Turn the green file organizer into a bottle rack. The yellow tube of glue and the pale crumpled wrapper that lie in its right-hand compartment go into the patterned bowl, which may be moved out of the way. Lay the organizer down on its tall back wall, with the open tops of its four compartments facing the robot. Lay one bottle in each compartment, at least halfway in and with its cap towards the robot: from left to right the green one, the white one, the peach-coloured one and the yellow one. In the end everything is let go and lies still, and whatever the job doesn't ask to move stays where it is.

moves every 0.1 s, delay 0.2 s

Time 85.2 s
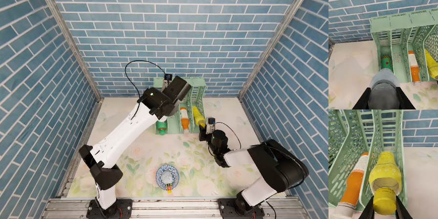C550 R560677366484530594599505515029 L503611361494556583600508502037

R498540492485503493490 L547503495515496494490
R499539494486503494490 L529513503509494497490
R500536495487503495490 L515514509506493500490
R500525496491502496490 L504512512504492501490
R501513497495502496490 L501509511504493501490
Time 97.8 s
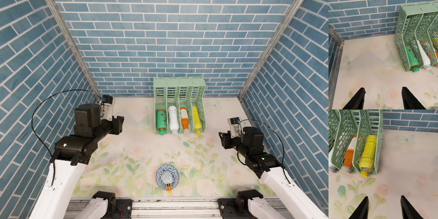C550 R580657342487556582599501516046 L448623341511556582599500486055

done
